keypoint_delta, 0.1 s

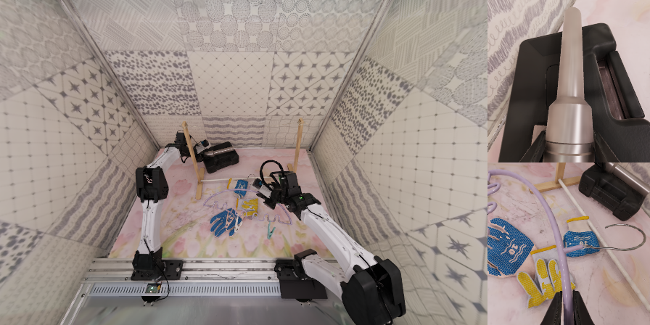R 78 629 324, -62 65 44, 43 -18 88, 9. L -231 707 641, 69 61 39, 36 18 -92, 40. Camera 800, 0 77 63, 100 0 0

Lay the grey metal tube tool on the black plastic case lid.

R500500500504498508496502492 L499503508479494548506506474
